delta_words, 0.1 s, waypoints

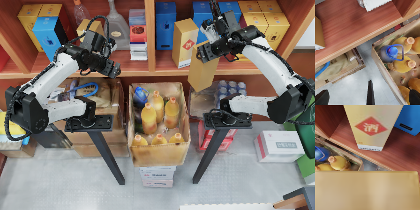R 201 654 690, -29 79 55, 88 -1 47, 78. L -216 726 672, 25 83 51, 89 2 -46, 93. Camera 868, -1 84 55, 100 1 0

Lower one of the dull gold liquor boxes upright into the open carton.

R left 50 up 40 away 10 tipaway 10 ccw 4 tipleft 6 close 41 L left 30 up 30 away 20 tipaway 2 ccw 3 tipright 2 open 1
